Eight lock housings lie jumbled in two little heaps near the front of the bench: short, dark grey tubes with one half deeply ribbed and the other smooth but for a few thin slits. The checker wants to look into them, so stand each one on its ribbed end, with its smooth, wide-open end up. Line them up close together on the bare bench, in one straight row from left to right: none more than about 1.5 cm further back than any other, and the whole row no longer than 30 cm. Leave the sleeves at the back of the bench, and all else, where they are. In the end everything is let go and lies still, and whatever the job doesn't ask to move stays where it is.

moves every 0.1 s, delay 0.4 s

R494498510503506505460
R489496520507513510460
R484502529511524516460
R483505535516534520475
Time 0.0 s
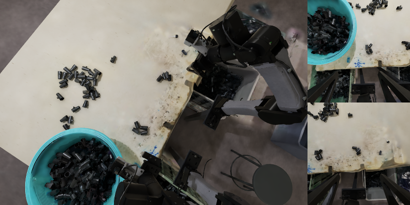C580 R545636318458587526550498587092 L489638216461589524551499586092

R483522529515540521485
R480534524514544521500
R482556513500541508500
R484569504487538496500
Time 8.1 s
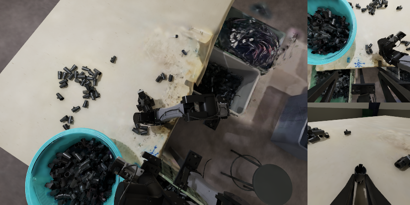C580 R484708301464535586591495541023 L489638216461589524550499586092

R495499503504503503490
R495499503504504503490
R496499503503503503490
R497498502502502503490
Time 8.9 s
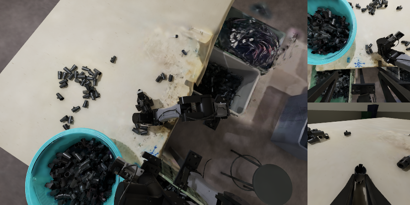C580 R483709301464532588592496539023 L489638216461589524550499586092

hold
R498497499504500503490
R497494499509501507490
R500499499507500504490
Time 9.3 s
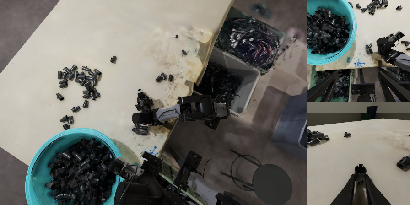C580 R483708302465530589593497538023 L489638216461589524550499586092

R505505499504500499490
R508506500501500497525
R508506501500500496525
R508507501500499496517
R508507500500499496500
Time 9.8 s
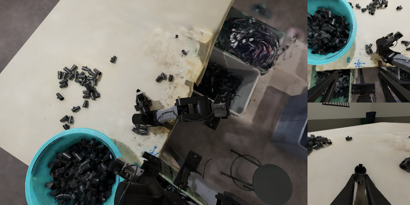C580 R480707301464523590593500538023 L489638216461589524550499586092

R508507500500499496500
R508507500500499497500
R506505500
R503502500
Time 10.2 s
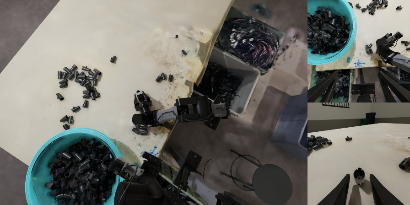C580 R481707301464523590593499537047 L489638216461589524550499586092

hold
hold
hold
hold
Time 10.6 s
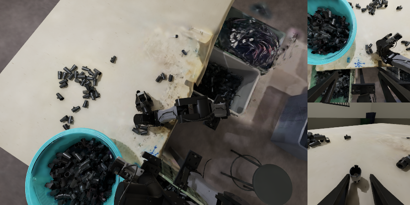C580 R483709301464524590593496537047 L489638216461589524550499586092

hold
hold
hold
hold
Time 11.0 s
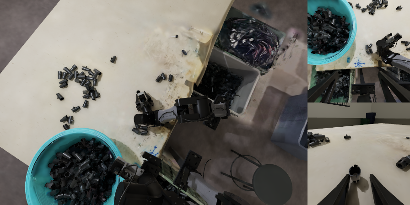C580 R483709301464523590593496538047 L489638216461589524550499586092

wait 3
R502496498500501499500
R505493497
R507486493500502498500
R508477490
R511472488500502499500
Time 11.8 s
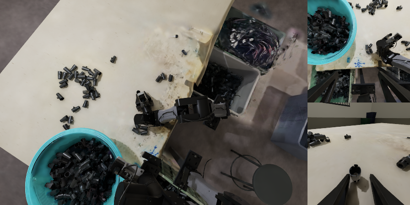C580 R483709301464524590592496538047 L489638216461589524550499586092

R512471489499503498500
R517480494496506495487
R520488499493508493487
R521492503487512492492
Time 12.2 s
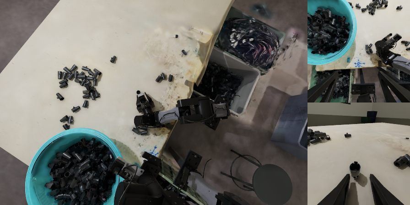C580 R484708299464526589592494539047 L489638216461589524550499586092

R524494503481514490500
R528495503472519489500
R535497503465524487500
R537496505454530488500
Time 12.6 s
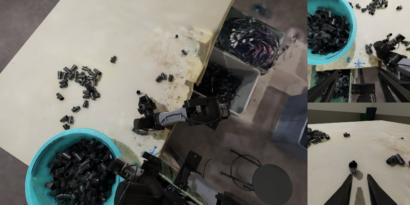C580 R488704296468532589593492537034 L489638216461589524550499586092

R538496505445535489500
R533495507440536494500
R529494507438535498500
R527494509438532504500
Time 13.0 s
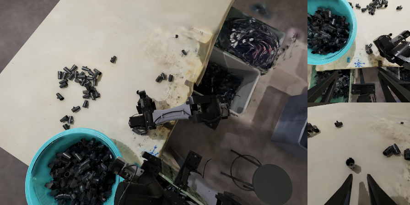C580 R489703295482558579597496525034 L489638216461589524550499586092

R523491509438531509500
R521488515442529515500
R515481522447529522500
R518483524459526521500
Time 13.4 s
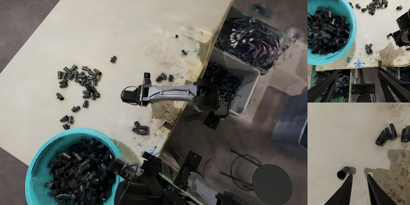C580 R493701303500592538600503491034 L489638216461589524550499586092

R522489523469521518500
R521497515481514509500
R518501508490507503500
R509497501495502501500
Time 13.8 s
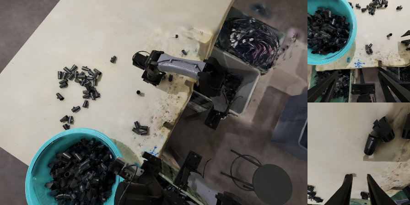C580 R501701317490599488590504456034 L489638216461589524550499586092

R506496497496501500500
R504493496497501501500
R503494496496501500500
R504493496496501500500
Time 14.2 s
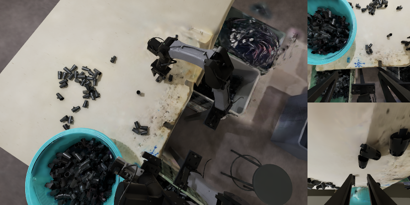C580 R508703325479594474581502441034 L489638216461589524550499586092

R503492496496501500500
R503493496497501500500
R504493497
R504494498
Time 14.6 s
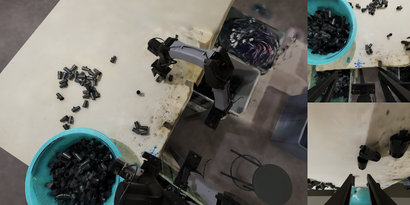C580 R508704325479594474581502441034 L489638216461589524550499586092

R503494499
R501496500
hold
hold
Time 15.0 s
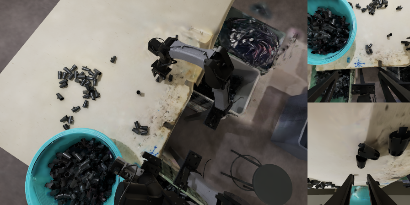C580 R509703324479593472581501441034 L489638216461589524550499586092

hold
hold
R498504503
R496508504501500502500
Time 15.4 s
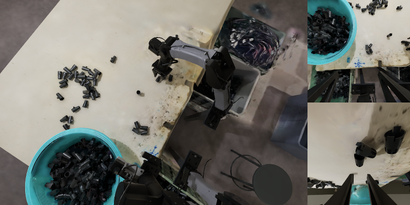C580 R509702324479593471581500441034 L489638216461589524550499586092

R496513504
R496517504
R498522503
R499526501
R501529500
R500531500
R502531499499500498500
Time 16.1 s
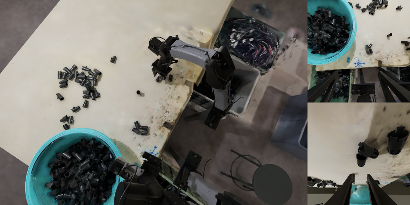C580 R508702324477593472580502441034 L489638216461589524550499586092

R503531498498500497500
R503529498498500497500
R504528498498500497500
R504528497498500497500
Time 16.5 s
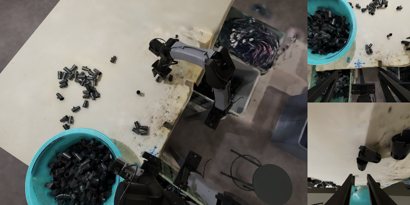C580 R508705325476593473580503441034 L489638216461589524550499586092

R504527497497500496500
R503525498498500497500
R503525498498500497500
R503521498498500497500
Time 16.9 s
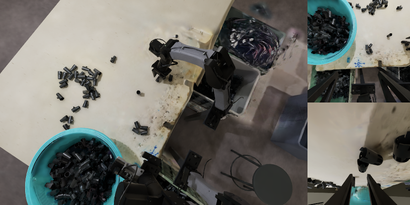C580 R508706325475593474580504441034 L489638216461589524550499586092

R502514498
R501505500
hold
hold
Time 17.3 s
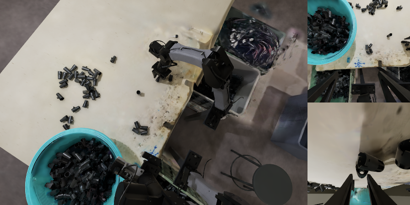C580 R509710324477593472580502441034 L489638216461589524550499586092

hold
hold
R501499500500500500477
R501499500500500500477
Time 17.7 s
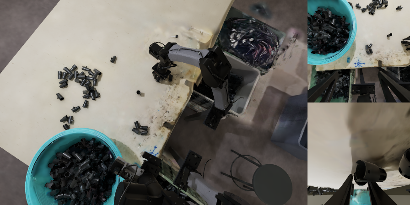C580 R509712324478593472580501440034 L489638216461589524550499586092

R500499500500500500487
R500499500500500500488
R501498500500500500488
R501498499
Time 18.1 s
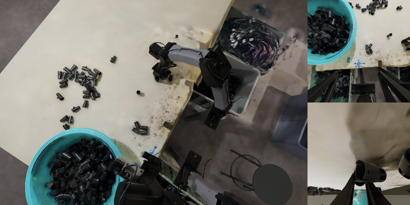C580 R509713324478593471580501440023 L489638216461589524550499586092

R504491499500499498490
R507483498500498497490
R510475500504489494490
R511467503509481492490
R501467510519464491490
R496475510526451489490
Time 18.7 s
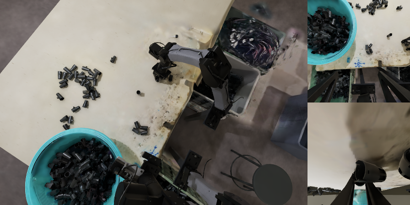C580 R509713324478593471580500441023 L489638216461589524550499586092

R486484505531442491490
R481494502533439492490
R476497504535439497490
R466493509537440504490
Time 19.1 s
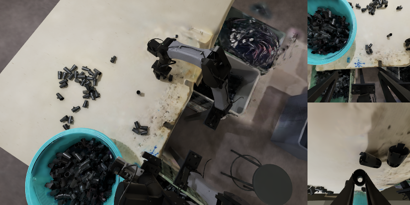C580 R510705326487597478590502456023 L489638216461589524550499586092

R461487507537440513490
R455474505537439520490
R450460502536437529490
R445454499534436535490
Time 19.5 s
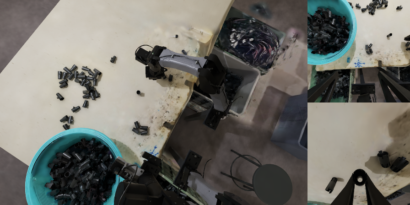C580 R504704323497600501599503515023 L489638216461589524550499586092

R449457491530435538490
R451459484525433540490
R457463477518432542490
R463462475513432544490
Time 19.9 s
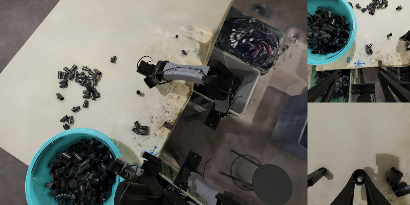C580 R500707318479596518572502570023 L489638216461589524550499586092

R473465475505434544490
R481467470500435543490
R484473471493439541490
R489486472488442536490
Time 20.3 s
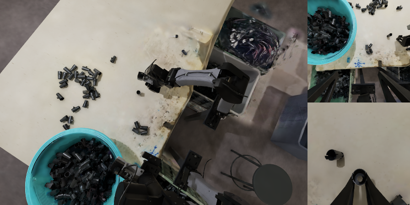C580 R496707312446584505517505598023 L489638216461589524550499586092

R485488482487452531490
R484486489488461526490
R483488493492473520490
R482493496495481514490
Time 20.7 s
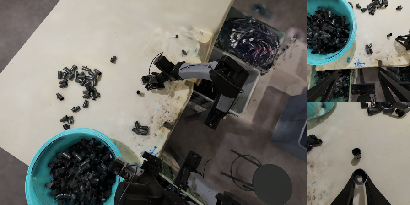C580 R494706307431563465460508591023 L489638216461589524550499586092

R487501497497489510490
R487507499499495507490
R493507497498497505490
R494504497497498504490
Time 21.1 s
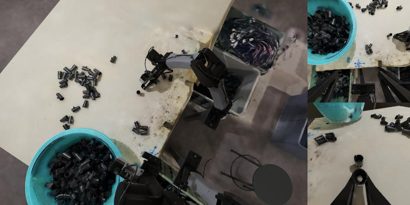C580 R488707308437546437430502571023 L489638216461589524550499586092

R494500498498498504490
R494497498498498505490
R494497499499499505490
R494497499498499505490
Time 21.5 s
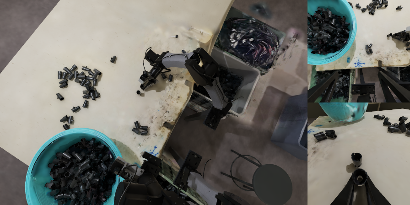C580 R487711309439545434427501568023 L489638216461589524550499586092

R494497498498499504490
R494497497498499504490
R495497498498499503490
R496497498498499503490
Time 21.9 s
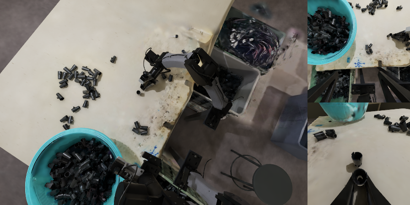C580 R487712309439544434426500568023 L489638216461589524550499586092

R497497498
R497497499
R497497500
R497497500
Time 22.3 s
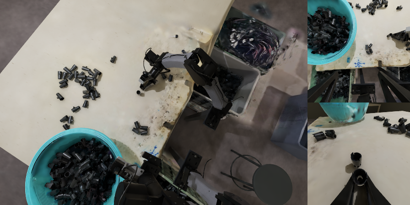C580 R486712309439542433426500567023 L489638216461589524550499586092

R498498500
hold
hold
hold
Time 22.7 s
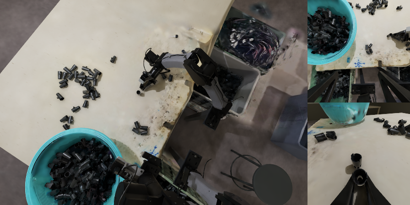C580 R486711308438541433426499567023 L489638216461589524550499586092

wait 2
R500500500500500499525
R500500500500500499525
R501500500500500499518
R502502499
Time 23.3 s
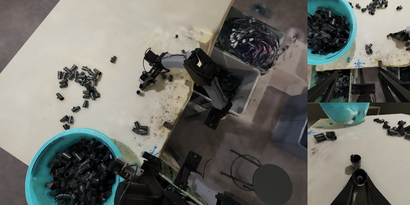C580 R485711308438540432426499567023 L489638216461589524550499586092

R502502499
R502502499
R502502499
R502502499
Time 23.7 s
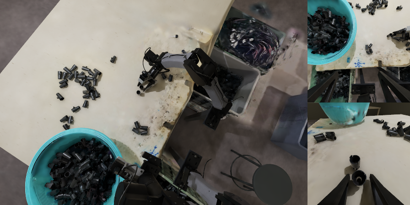C580 R485710309438540433426498567047 L489638216461589524550499586092

R501502499
hold
hold
hold
hold
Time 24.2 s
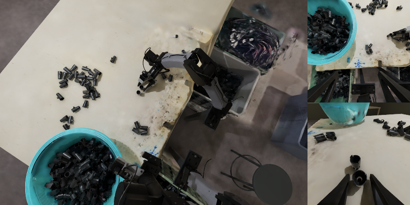C580 R485710309438540432426499567047 L489638216461589524550499586092

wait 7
R504498500
R507494500499499499500
R510486503
R512478507500499499500
R506472519504503500500
R499467529508506502500
R495467543516519498494
R493466551522531494494
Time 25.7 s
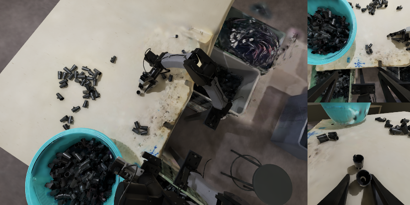C580 R487711307441541431425503566047 L489638216461589524550499586092

R506466551524546484500
R517469553525559477500
R530476546521563470500
R537481537518563466500
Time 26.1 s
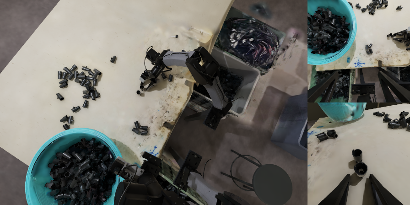C580 R490710311439549437430506571043 L489638216461589524550499586092

R539483526511561464500
R547486518506560462500
R548485513499559461500
R543476513497558463500
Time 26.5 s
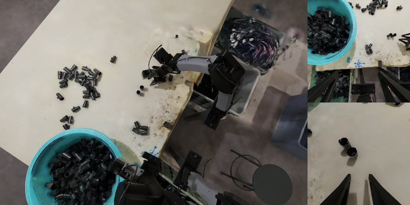C580 R499706318440577478472505596042 L489638216461589524550499586092

R536476512491558466500
R538486506485557465500
R536493504479555468500
R532493506477553472500
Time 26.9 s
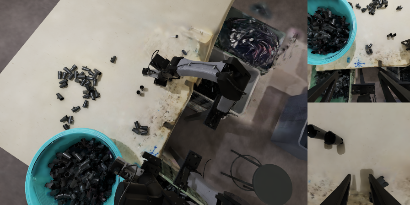C580 R509704319472596503525504597042 L489638216461589524550499586092

R527494515481545481500
R521496518484538487500
R516499515490524493500
R510502513496513497500
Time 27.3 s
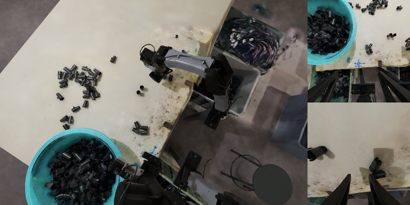C580 R512701322501600495570503572042 L489638216461589524550499586092

R508499508499506499500
R504496504500503500500
R503496503
R503496503
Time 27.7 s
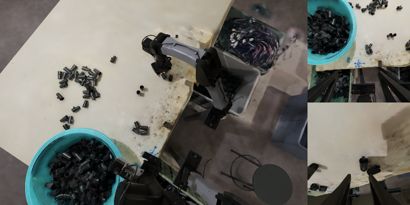C580 R517703329509597480590501543042 L489638216461589524550499586092

R503496503
R503496503
R502496502
R502496502
R502496502
R502496502
R500497501
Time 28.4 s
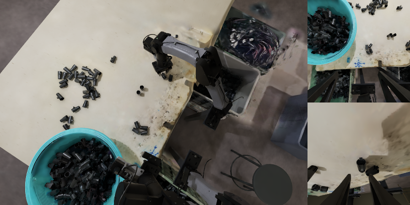C580 R518703330509597479591500541042 L489638216461589524550499586092

R499497500
R499497500
R499497500
R499497500
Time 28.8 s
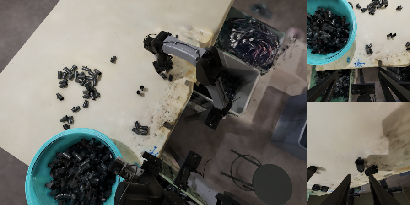C580 R519703330510597478592500540042 L489638216461589524550499586092

R499497500
R499497500
R499497500
R499497501
R499497501
R498501503501495502500
R497504504502490503500
R496511505502489503500
R495518505503490503500
R497524505503493502500
R500530503502495500500
R502528500500496499500
R504525499500497498500
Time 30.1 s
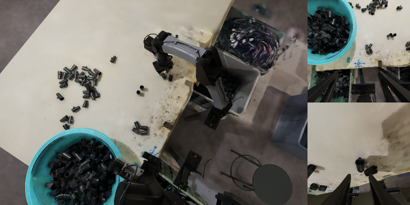C580 R518703331509597479590501544042 L489638216461589524550499586092

R504521499500497498500
R504519499500497497500
R502517501500497498500
R502516501500497498500
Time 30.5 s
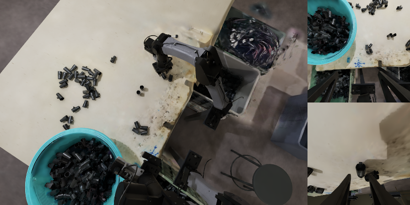C580 R518707331508597479589502546042 L489638216461589524550499586092

R502516501500497498500
R502516501500497498500
R502516500500498498500
R503515499499498498500
R503511499
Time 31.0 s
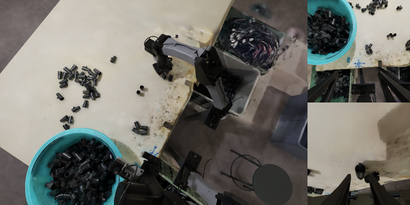C580 R519708330508597479589502546042 L489638216461589524550499586092

R501505500
hold
hold
hold
